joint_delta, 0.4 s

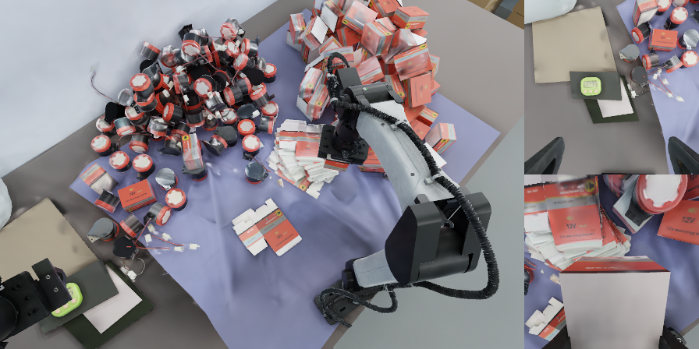R joints -21 87 75 -72 3 23, 264 -343 149, 8 -10 -99, -71 -71 1, 52. L joints 13 77 97 -83 5 12, 278 279 299, 46 1 -89, 0 -100 -2, 94. Camera 54 0 800, 37 -23 -90, -53 -85 0

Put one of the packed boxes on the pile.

R399403358584513492494
